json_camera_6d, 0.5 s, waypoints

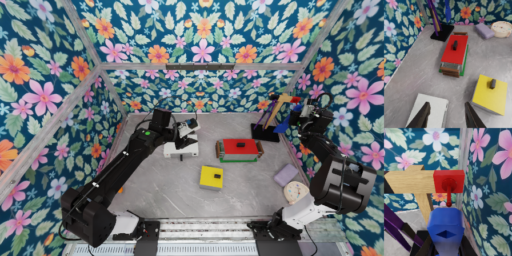R 556 -85 760, 16 -59 79, 99 13 -10, 25. L 9 39 639, 80 8 59, 26 85 -47, 45. Camera 804, 0 -63 -77
{"right": {"position": [0.556, -0.085, 0.760], "rotation": [0.048, -0.798, -0.600, 0.986, 0.135, -0.100], "gripper": 0.025}, "left": {"position": [0.009, 0.039, 0.639], "rotation": [0.537, -0.528, -0.658, 0.255, 0.845, -0.470], "gripper": 0.045}}

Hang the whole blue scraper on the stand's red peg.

{"right": {"position": [0.560, -0.092, 0.768], "rotation": [0.054, -0.801, -0.597, 0.986, 0.136, -0.094], "gripper": 0.000}, "left": {"position": [0.009, 0.040, 0.639], "rotation": [0.535, -0.521, -0.665, 0.244, 0.849, -0.469], "gripper": 0.045}}
